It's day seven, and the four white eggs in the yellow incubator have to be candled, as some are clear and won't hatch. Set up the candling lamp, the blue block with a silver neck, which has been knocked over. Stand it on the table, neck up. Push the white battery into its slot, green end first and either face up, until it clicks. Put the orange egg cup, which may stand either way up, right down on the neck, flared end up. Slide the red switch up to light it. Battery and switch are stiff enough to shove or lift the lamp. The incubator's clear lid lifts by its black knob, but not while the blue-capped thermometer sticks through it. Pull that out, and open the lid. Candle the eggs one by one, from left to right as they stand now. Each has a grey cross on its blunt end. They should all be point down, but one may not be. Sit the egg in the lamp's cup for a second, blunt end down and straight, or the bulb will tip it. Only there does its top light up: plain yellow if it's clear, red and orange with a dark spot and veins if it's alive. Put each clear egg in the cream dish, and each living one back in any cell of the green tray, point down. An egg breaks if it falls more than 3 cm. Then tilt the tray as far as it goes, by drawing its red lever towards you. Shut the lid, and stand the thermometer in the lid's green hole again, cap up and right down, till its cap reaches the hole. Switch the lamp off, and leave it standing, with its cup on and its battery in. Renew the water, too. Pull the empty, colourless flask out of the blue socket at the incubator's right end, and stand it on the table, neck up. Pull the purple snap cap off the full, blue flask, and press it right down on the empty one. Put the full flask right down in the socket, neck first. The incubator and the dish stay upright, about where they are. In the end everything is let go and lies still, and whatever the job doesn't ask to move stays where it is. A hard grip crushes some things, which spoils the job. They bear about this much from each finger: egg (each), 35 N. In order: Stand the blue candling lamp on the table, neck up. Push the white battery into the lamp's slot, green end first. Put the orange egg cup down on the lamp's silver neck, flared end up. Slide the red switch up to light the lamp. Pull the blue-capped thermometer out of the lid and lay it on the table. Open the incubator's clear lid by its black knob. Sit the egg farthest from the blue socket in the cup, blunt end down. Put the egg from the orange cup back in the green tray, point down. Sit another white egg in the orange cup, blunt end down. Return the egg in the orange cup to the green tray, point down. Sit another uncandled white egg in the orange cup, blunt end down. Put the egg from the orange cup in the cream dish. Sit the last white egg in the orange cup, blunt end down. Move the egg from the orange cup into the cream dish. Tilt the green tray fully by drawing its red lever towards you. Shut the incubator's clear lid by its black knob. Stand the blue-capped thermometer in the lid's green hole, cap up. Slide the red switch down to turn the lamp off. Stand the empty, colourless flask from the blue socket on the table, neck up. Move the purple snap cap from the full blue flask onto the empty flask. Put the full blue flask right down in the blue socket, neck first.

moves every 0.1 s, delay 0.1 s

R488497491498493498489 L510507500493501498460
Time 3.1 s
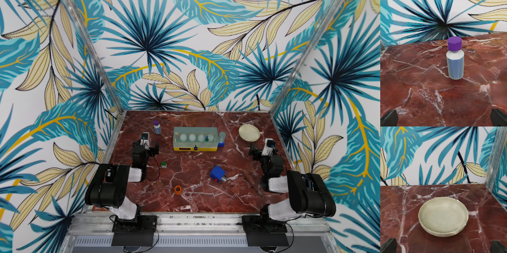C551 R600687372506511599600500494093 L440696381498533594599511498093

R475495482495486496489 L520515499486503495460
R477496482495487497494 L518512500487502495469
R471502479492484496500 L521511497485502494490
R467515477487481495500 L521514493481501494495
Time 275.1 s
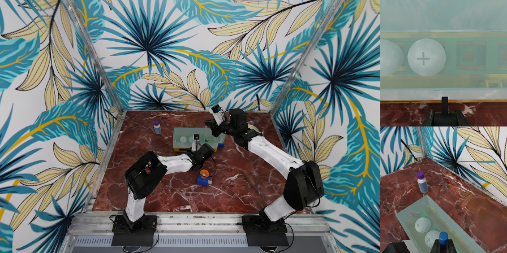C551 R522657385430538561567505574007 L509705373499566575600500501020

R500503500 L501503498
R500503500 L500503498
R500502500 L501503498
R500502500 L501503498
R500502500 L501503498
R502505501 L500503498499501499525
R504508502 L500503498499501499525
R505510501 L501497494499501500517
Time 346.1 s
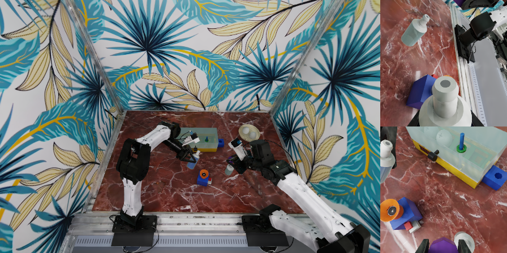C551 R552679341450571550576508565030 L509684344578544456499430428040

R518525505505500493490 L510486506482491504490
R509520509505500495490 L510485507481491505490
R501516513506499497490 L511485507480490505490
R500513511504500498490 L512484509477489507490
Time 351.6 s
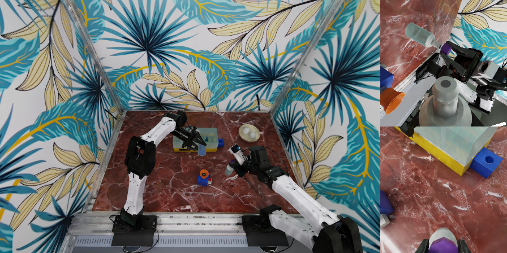C551 R557693345455572553577500564030 L519675356584536459549416525040

R500504501
R499503501
R499503501
R499504501
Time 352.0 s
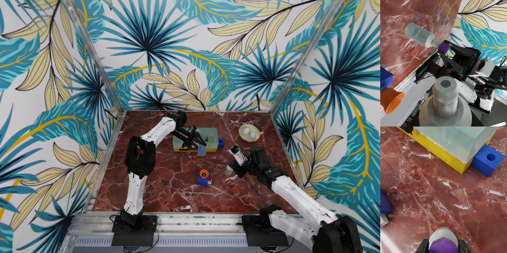C551 R556694345455572553577500564030 L519675356584536459549416525040

R500505501
R500506501
R499506501
R499506501
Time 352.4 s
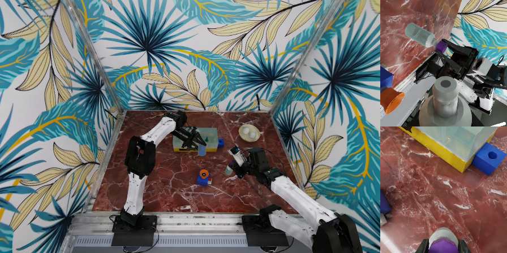C551 R556696345455572553577500564030 L519675356584536459549416525040

R500507500
R501509498
R501511496
R502513495
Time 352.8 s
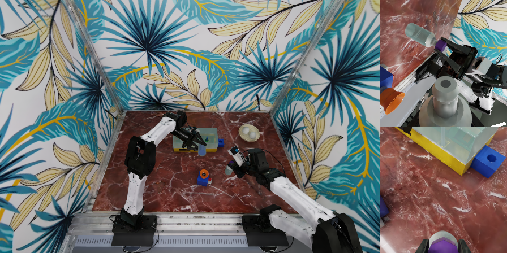C551 R556697346454570555576499564030 L519675356584536459549416525040

R502513495
R502510496
R500500500500500500490
R500500500
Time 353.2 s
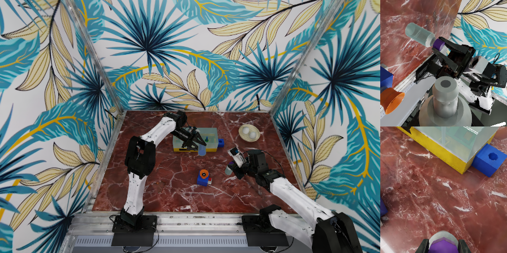C551 R556698345454569556576499565030 L519675356584536459549416525040

hold
hold
R500500500500500500531 L505496505494497503490
R500501499500500500531 L509492510488494506490
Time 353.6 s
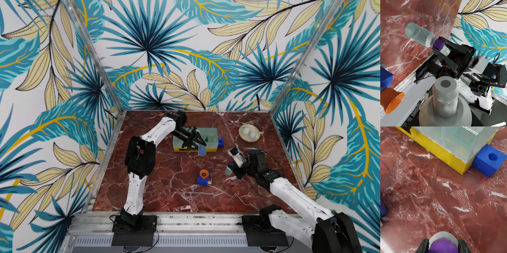C551 R556698345454569556576499565038 L519675357584536459549416525040

R506492493500500500521 L513490513483491508490
R511483487 L514493511478490510490
R510469485503497500500 L514495508475489512490
R506459487506494501500 L514496508474489512490
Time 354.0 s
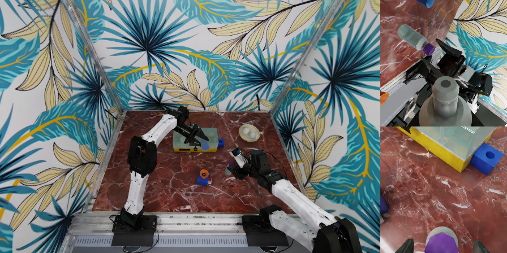C551 R559694343455569557577498564059 L523670362585536462550424540040

R493456497510490502500 L513497506474489512490
R484457504513487502500 L511497505475489511490
R483468505511488502500 L509499503479491510490
R481465509513487502500 L509499503480491509490
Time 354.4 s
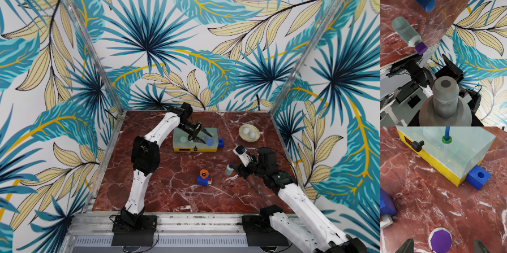C551 R557683343449562560572492569059 L527668364586536463552438559040

R477460514516486503500 L510499503480491509490
R479461514516487503500 L508500502482493508490
R477455516518487504500 L509500502482492508490
R476453516520486505500 L510500502481492508490
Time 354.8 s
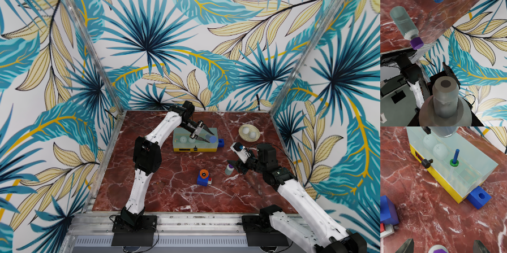C551 R552676347442555559564486576059 L529666365586536464550451571040

R478457514518488504500 L508501501483493508490
R477455515519487504500 L506501501488495505490
R476452516520486505500 L503503500492497504490
R479456514518488504500 L502505500495498503490
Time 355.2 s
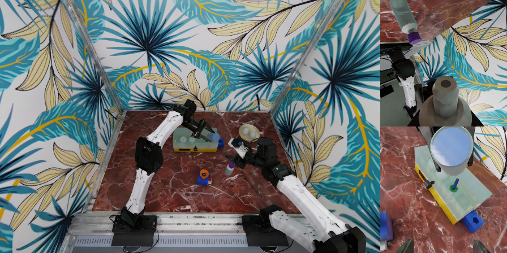C551 R546667352433545559555477580059 L531665365586535464549462579040

R479462513516490504500 L502505500496498502490
R480467511514491504500 L502505500497499502490
R480476512511493503500 L501505499
R482482512509496503500 L501504499
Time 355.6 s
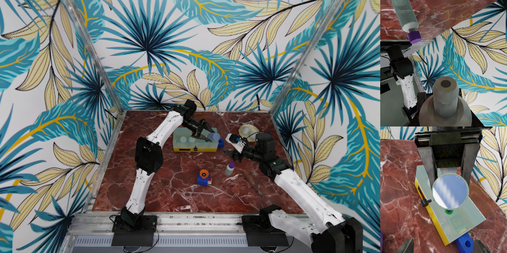C551 R541661356428538558549470582059 L531665365586536464548465580040

R481487513507497502500 L501503499
R481489514506499502500 L500502500
R483489516506500502500
R489487513506501502500
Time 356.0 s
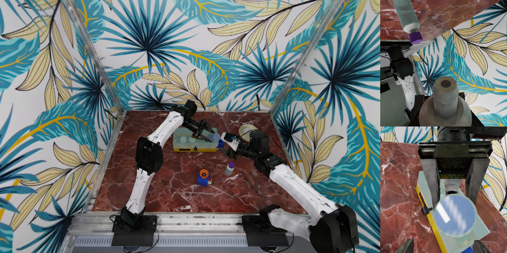C551 R535663358425537555545469583059 L531666365586536464548466581040

R491485513506502502500
R492485513505502503500
R490486512504502503500
R491488512504502503500
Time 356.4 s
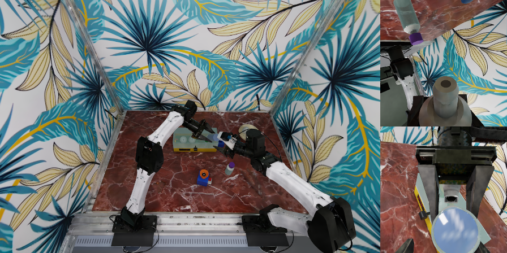C551 R533663360425536555545467583059 L531667365586536464548466581040

R491488511504502502500
R491487512504502502500
R492487511504502503500
R494486509503502503500
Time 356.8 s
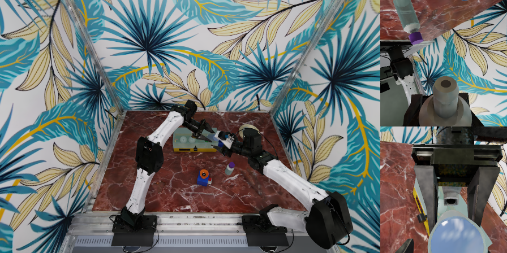C551 R531664362425536556545467583059 L531666365586536464548466581040

R497486507503502503500
R498486506503502502500
R498486505503502502500
R498486505503502502500
